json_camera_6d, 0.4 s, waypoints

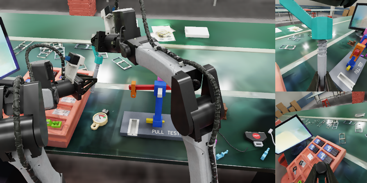R -144 -174 829, -69 -20 70, 72 -7 69, 17. L -158 -41 849, 74 -27 61, 66 44 -61, 13. Camera 730, 0 -76 -64
{"right": {"position": [-0.144, -0.174, 0.829], "rotation": [0.092, -0.977, -0.192, 0.721, -0.068, 0.690], "gripper": 0.017}, "left": {"position": [-0.158, -0.041, 0.849], "rotation": [0.107, -0.857, -0.505, 0.661, 0.440, -0.607], "gripper": 0.013}}

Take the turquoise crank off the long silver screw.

{"right": {"position": [-0.156, -0.162, 0.803], "rotation": [0.085, -0.982, -0.169, 0.730, -0.054, 0.681], "gripper": 0.000}, "left": {"position": [-0.158, -0.038, 0.850], "rotation": [0.105, -0.863, -0.494, 0.665, 0.431, -0.610], "gripper": 0.000}}
